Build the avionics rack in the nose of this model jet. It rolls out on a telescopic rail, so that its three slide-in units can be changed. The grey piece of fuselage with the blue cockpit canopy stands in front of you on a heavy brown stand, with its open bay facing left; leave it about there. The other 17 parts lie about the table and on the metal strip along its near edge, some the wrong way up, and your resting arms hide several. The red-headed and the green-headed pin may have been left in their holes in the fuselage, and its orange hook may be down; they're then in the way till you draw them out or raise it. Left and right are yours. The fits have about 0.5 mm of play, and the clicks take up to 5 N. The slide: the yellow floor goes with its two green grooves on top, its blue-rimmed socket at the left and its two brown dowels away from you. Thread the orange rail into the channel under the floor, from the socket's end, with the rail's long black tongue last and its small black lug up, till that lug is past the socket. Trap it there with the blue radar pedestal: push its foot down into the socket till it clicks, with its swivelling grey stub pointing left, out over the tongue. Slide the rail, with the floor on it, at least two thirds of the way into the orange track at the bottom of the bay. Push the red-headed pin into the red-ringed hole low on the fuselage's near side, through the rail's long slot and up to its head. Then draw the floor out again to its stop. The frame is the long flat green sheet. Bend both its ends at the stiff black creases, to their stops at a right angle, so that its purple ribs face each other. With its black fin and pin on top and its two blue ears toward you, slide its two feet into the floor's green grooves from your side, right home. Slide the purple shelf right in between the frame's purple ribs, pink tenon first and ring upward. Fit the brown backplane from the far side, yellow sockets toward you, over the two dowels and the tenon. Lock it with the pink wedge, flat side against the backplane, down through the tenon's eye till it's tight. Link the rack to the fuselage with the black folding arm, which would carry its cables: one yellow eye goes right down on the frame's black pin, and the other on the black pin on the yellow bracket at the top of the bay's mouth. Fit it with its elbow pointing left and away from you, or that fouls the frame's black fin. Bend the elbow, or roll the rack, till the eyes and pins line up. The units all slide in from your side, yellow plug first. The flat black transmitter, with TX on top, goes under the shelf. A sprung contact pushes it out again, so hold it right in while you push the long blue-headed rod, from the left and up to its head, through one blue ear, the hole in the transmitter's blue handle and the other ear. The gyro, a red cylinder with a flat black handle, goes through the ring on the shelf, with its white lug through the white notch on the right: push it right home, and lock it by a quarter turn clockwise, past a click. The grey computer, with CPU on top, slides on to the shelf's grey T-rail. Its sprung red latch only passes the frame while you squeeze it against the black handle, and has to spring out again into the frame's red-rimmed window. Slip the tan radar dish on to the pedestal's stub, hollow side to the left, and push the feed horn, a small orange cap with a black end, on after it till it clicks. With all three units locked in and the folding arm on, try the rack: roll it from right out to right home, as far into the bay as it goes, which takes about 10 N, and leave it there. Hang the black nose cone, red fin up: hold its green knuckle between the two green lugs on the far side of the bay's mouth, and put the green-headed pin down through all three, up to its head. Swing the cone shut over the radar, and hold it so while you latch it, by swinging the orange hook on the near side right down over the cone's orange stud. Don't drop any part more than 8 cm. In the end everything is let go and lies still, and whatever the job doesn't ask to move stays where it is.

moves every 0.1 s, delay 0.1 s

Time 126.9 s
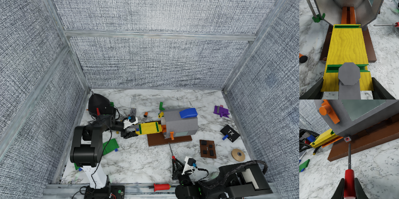C551 R540712312467521592583553518016 L486705354585551510513497401072

L508498503
L508498503
L509499503
L508499503
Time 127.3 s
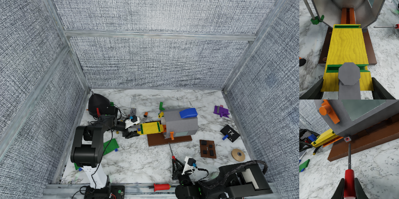C551 R540712312467521592583553518016 L488704354585551509513497401072

L509499503
L509499504
L508500503
L508499504
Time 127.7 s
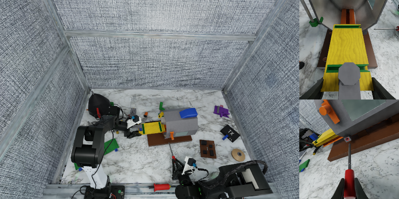C551 R540712312467521592583553518016 L491704355585551509513496401072

L509500503
L508500503
L509499504
L509499504
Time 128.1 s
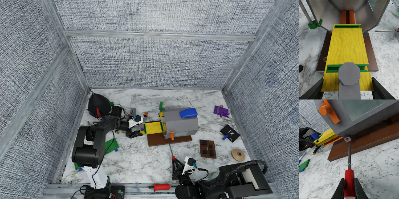C551 R540712312467521592583553518016 L493704355585551509513496401072

L508499504
L506500503
L503500503
L502500503
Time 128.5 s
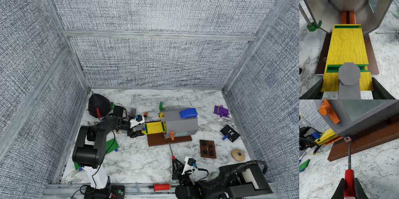C551 R540712312467521592583553518016 L495704355585551509513496401072

L501500503
L501500503
L501500502
L501500502
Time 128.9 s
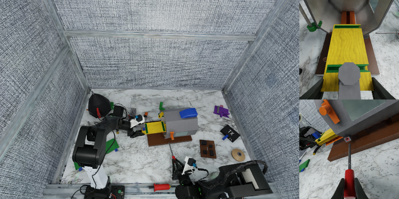C551 R540712312467521592583553518016 L495704355585551509513496401072

hold
hold
hold
hold
L502500502500500499508
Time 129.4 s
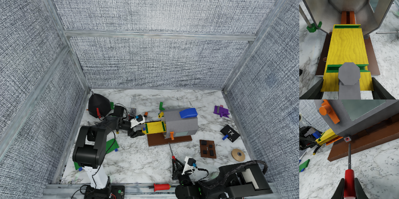C551 R540712312467521592583553518016 L495704356585551509513497401072

L505499502
L507499502
L508500503
L509500502
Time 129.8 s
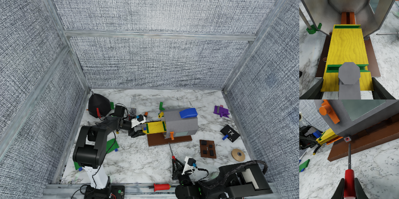C551 R540712312467521592583553518016 L497704356586551510512498401072

L508500502
L508501502
L510501502
L511500503
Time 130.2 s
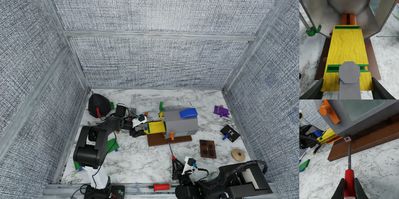C551 R540712312467521592583553518016 L498704356586551510513497401072

L513500503
L514500503501501500500
L514500504
L514500504
